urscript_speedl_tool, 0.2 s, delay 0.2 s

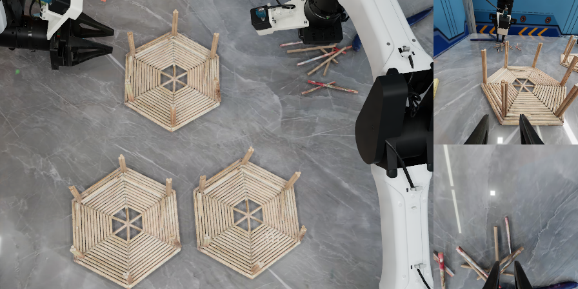R 211 829 528, -2 99 14, -8 -14 99, 18. L -149 818 497, 99 17 1, 2 -3 -100, 34. Camera 875, 5 94 35, 100 -5 0

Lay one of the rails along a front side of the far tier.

speedl(in_tool([0.000, -0.002, 0.000, 0.00, 0.00, 0.00]), a=5) # right
rq_move(207) # right
speedl(in_tool([0.003, 0.004, 0.000, 0.00, 0.05, -0.04]), a=5) # left
rq_move(163) # left
